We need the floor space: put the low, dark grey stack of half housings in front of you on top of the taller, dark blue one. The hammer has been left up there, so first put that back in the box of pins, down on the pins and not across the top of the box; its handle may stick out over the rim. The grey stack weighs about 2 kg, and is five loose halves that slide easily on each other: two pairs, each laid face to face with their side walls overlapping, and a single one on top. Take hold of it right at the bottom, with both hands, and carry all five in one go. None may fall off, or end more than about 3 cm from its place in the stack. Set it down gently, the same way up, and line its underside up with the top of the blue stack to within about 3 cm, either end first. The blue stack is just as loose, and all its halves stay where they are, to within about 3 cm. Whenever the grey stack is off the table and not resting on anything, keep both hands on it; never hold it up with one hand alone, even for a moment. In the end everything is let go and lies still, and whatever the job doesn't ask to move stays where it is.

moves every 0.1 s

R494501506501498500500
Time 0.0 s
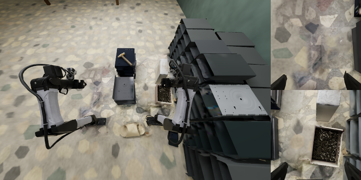C567 R564636323499587549600500502092 L384638321502589546600498499092

R487501512502497501500
R478502521504494502492
R472503528505493502492
R470505528504493503500
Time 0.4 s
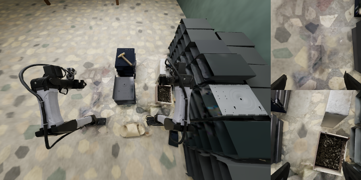C567 R557637330494585552600500510085 L384638321502589546600498499092

R469505528504494503500
R469505529505494503500
R467504530505493503500
R476504521503495502500
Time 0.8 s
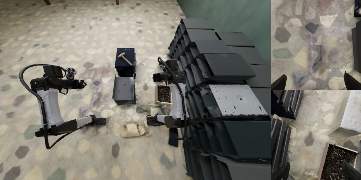C567 R548638339488582556598502518085 L384638321502589546600498499092

R476504522503495502492
R473502525505494503492
R467503530506492503500
R475503522503494503500
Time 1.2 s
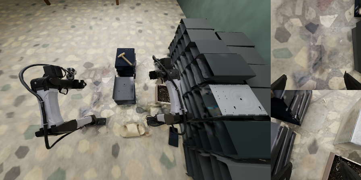C567 R539640348482579559597502526077 L384638321502589546600498499092

R473503521503494503500
R470499525505493504500
R464497530507491504500
R473496523505493504500
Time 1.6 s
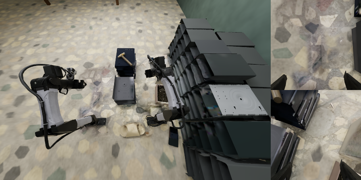C567 R531643355477577559595503532077 L384638321502589546600498499092

R472492524507493504492
R469488527509492504492
R462488532509490504500
R470492524506492503500
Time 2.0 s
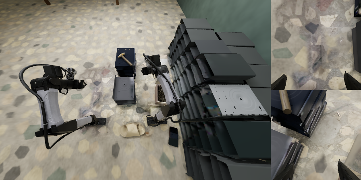C567 R523644363471574561592504539070 L384638321502589546600498499092

R471492524507491503500
R468489527509491504500
R462488532510489504500
R469491523507491503500
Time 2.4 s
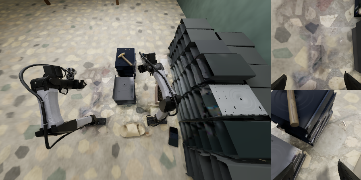C567 R513646372464570562588505546070 L384638321502589546600498499092

R470492523507490503492
R468489526509490503492
R462488531510489504500
R469492522507490503500
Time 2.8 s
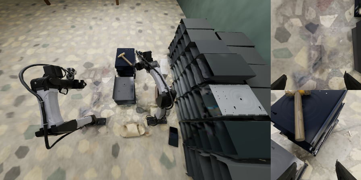C567 R504647380457566562584504554062 L384638321502589546600498499092

R471493521507491503500
R473489521508491503500
R472487521508492503500
R474490517507492502500
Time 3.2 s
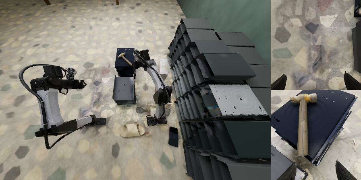C567 R498647387452563562581504559062 L384638321502589546600498499092

R478491514506493502500
R482490511506494502500
R484489510506495502500
R485489509506495502500
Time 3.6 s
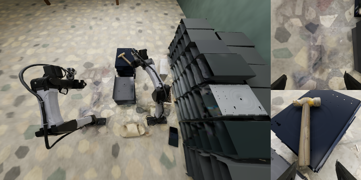C567 R494648390450561561579503562062 L384638321502589546600498499092

R484489509505495502500
R485490509505495502500
R485491508505495502500
R487493506504496502500
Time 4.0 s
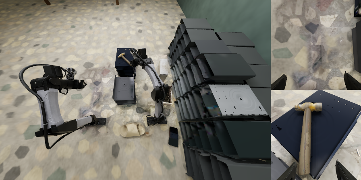C567 R492647392448559561577502564062 L384638321502589546600498499092

R488492504503496502500
R490491503503497502500
R491491502503497501500
R492492501503497501500
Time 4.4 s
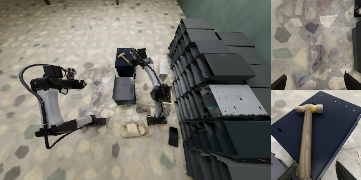C567 R491647393447559561577502564062 L384638321502589546600498499092

R492493501503497501500
R493494501503498501500
R493494501503498501500
R493494501503498501500
R493494500502498501500
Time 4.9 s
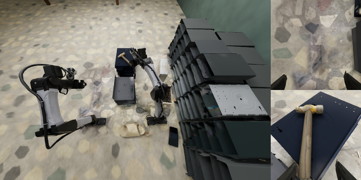C567 R491647393447558561577502564062 L384638321502589546600498499092

R493495500502498501500
R493494501502498501500
R493494500502498501500
R493494501502498501500
R493494501502498501500
R493494501502498501500
R493494501502498501500
R493494501502498501500
R494495500502498501500
R496497500
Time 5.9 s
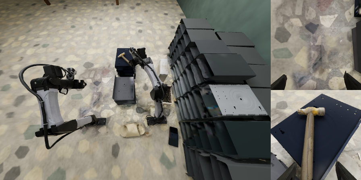C567 R490646393446557561576502565062 L384638321502589546600498499092

R498498500
hold
hold
hold
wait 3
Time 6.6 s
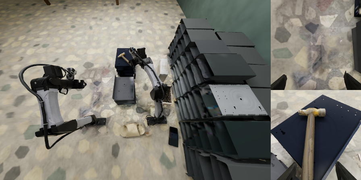C567 R489645393445557561575502566062 L384638321502589546600498499092

hold
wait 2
R496504501
R491507503501500500500
R483515505501501501500
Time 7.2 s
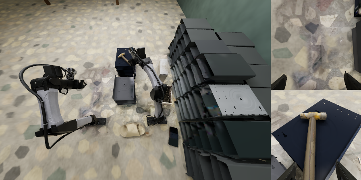C567 R487643394443553563574500567062 L384638321502589546600498499092

R479526507500502501500
R485537506497503500500
R492542505495504499500
R501537505495504498500
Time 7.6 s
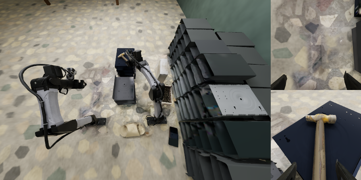C567 R480650395441551563573500568062 L384638321502589546600498499092

R504530504495504498500
R505521503496504499493
R505517503497504499493
R505514502497504499500
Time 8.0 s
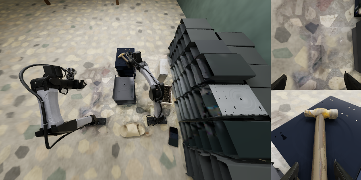C567 R480653395442552563573500568056 L384638321502589546600498499092

R505512502497504499500
R505510502497504499500
R505510502497504499500
R505510502497503499460
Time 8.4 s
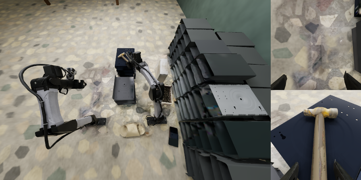C567 R480654395442552563574500568045 L384638321502589546600498499092

R504510502497503499460
R504510502497503499466
R504510501497503499476
R504509501497503499476
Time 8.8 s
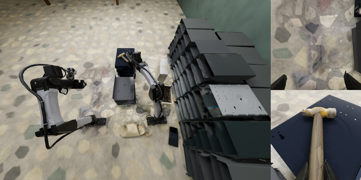C567 R480654395443552563574500567025 L384638321502589546600498499092

R504510501497503499476
R503501501499502500490
R503492501501502501490
R503482500502502502490
R503472499504501503490
R504457497507501505490
R505442495509501506490
R509434489509502507490
R514426484510504507490
R513428485511504507490
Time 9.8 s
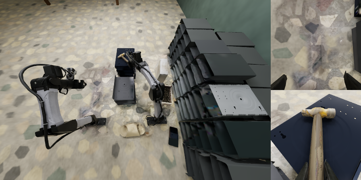C567 R481652394443553563575501567025 L384638321502589546600498499092

R512430487512503507490
R520432480511507507490
R527433472511511507490
R524434476511510507490
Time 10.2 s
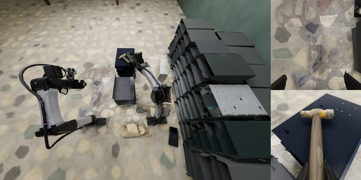C567 R485650389446554565578501563024 L384638321502589546600498499092

R517431486513507507490
R514433488513506507490
R518440482511508507490
R522442478511510507490
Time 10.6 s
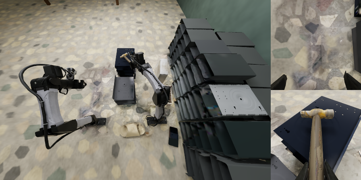C567 R488647386449553568581501559024 L384638321502589546600498499092

R522439478511510507490
R520437480512509507490
R518438482512508507490
R516443484512507506490
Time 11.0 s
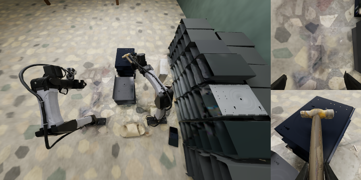C567 R492644382453552571584501554024 L384638321502589546600498499092

R514446486511507506490
R513448487511507506490
R514448487511507506490
R515447486511507506490
